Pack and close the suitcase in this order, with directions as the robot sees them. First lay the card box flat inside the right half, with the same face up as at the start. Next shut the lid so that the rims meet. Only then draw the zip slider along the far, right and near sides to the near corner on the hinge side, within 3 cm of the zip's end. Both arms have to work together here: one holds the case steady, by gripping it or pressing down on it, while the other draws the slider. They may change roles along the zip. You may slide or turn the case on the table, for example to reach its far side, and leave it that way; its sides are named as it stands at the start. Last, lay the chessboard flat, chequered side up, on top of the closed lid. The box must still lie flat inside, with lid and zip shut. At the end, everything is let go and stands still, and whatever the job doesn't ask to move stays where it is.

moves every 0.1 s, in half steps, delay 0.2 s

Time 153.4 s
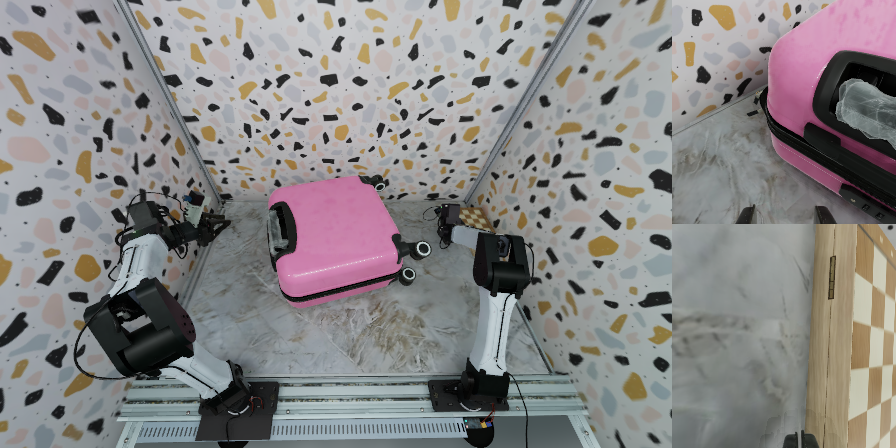C550 R629696406561563549568427508001 L414638371561535571577496436028

R508490507510504494500
R509494505507504495500
R508498502506502494500
R506496501505502496500
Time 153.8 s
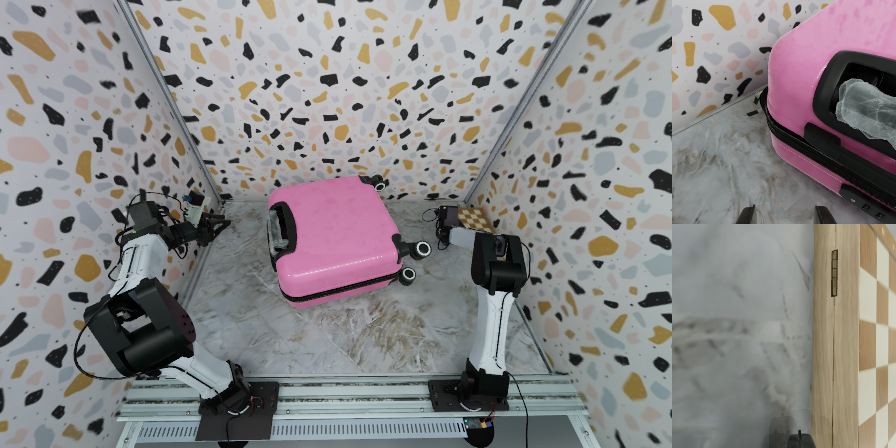C550 R629697406563561549567426505000 L414638371561535571577496436028

R506492501505502496500
R506490501505502496500
R506492501505502496500
R506490501505502496500
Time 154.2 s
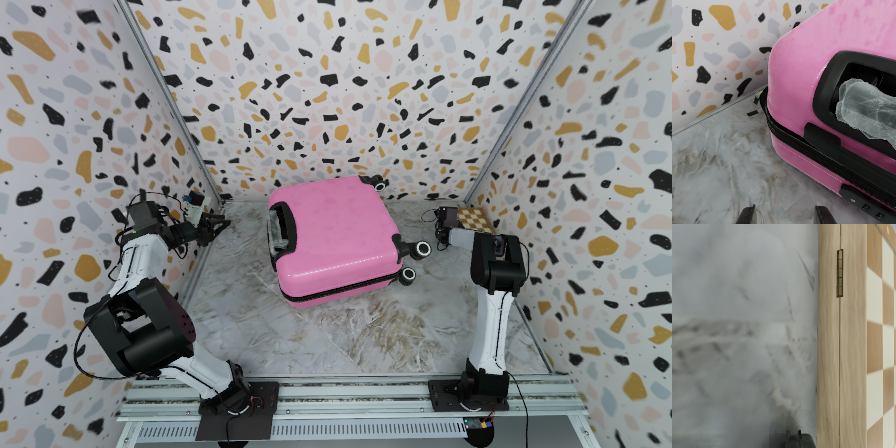C550 R629698406563560549567426504000 L414638371561535571577496436028

R506492501
R504492500
R504492500
R503494499
